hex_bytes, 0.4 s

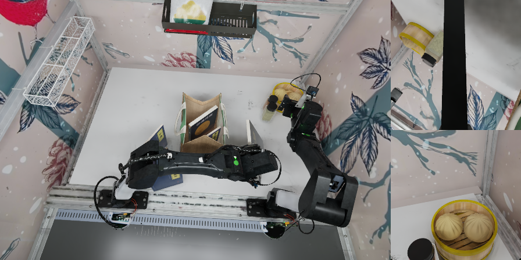R 446 673 531, 28 25 93, 95 4 -30, 93. L 232 705 325, 39 56 73, -85 53 5, 13. Camera 889, 2 87 49, 100 -3 0

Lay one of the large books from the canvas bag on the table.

8008008008008008000007CC7EE7CB8117F3770FFF
